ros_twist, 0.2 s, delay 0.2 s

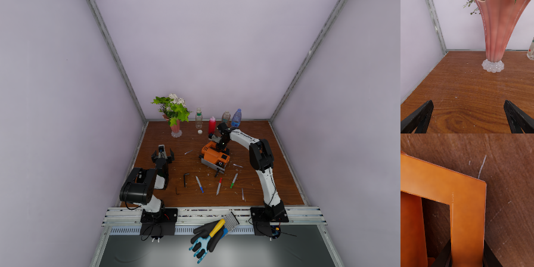R 448 -63 25, 14 24 -96, 87 -50 0, 29. L 360 328 119, 96 21 -18, 20 -98 -7, 91. Camera -116 87 895, 63 -1 -78, -1 -100 1

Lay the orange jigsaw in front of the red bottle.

right_twist: {linear: {x: -0.009, y: -0.003, z: 0.012}, angular: {x: -0.01, y: 0.04, z: 0.00}}
right_gripper: {position: 0.044}
left_twist: {linear: {x: 0.000, y: 0.000, z: 0.000}, angular: {x: 0.00, y: 0.00, z: 0.00}}
left_gripper: {position: 0.091}
